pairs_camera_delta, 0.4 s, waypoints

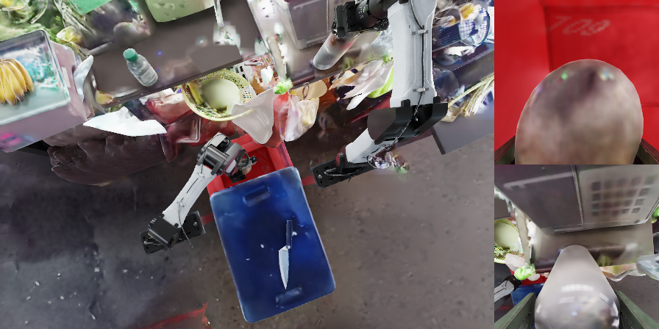R 264 -357 725, -12 -15 98, 98 -19 9, 77. L -49 17 1359, 17 5 98, 35 93 -11, 89. Camera 867, -4 -12 -99

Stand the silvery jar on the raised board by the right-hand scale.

R: position x=+5 y=-10 z=+16 rotation rx=-2.3 ry=+0.6 rz=+2.2 grip=-41 | L: position x=+6 y=+16 z=+56 rotation rx=+0.4 ry=+0.2 rz=+0.4 grip=-19
